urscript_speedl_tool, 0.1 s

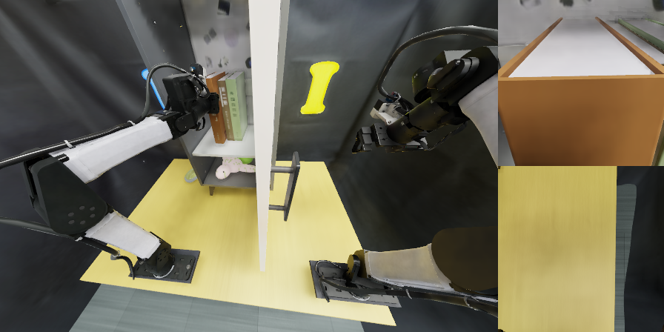R 356 268 345, 5 87 49, 100 -1 -8, 92. L -157 161 591, 17 3 99, 99 1 -17, 41. Camera 707, -4 67 74, 100 6 0

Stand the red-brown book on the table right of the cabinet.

speedl(in_tool([0.000, 0.000, 0.000, 0.00, 0.00, 0.00]), a=5) # right
rq_move(0) # right
speedl(in_tool([0.003, 0.001, 0.004, 0.00, 0.00, 0.00]), a=5) # left
rq_move(173) # left
